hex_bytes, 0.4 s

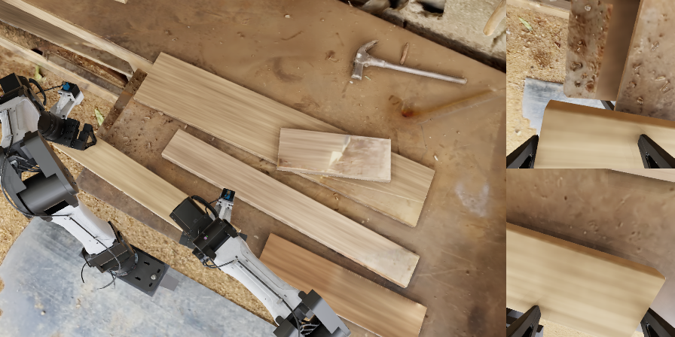R -94 1100 186, -9 98 19, 95 14 -29, 95. L -448 1095 443, 19 97 14, 94 -14 -30, 95. Camera 1144, 0 95 31, 100 0 0

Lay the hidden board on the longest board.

9268FF54189B80F7FA00081CB4E6D580480183C000
